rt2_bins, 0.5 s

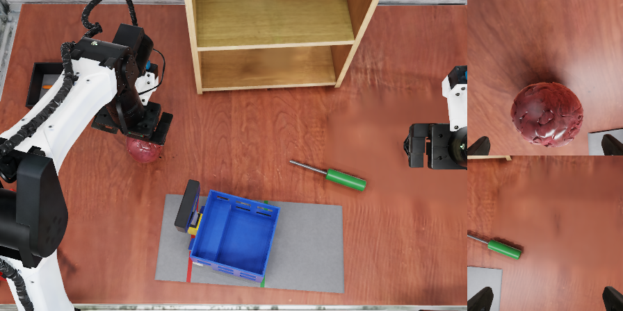R 300 -311 211, 42 0 -91, 1 -100 0, 93. L 378 205 83, -1 0 -100, -26 -96 0, 94. Camera 22 22 855, 37 0 -93, 0 -100 0

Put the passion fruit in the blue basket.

0 128 128 128 128 128 128 0 127 128 112 128 128 128 1
